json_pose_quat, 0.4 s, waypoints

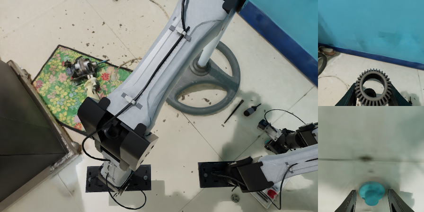R 102 -448 13, 0 0 -100, 64 -77 0, 48. L 446 -161 559, 71 -55 -43, -61 -79 -1, 45. Camera 60 64 859, 26 -3 -96, -4 -100 2
{"right": {"position": [0.102, -0.448, 0.013], "rotation": [0.002, -0.941, -0.339, 0.001], "gripper": 0.048}, "left": {"position": [0.446, -0.161, 0.559], "rotation": [0.170, 0.800, -0.277, 0.504], "gripper": 0.045}}

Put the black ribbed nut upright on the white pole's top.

{"left": {"position": [0.447, -0.155, 0.536], "rotation": [0.159, 0.816, -0.277, 0.481], "gripper": 0.030}}
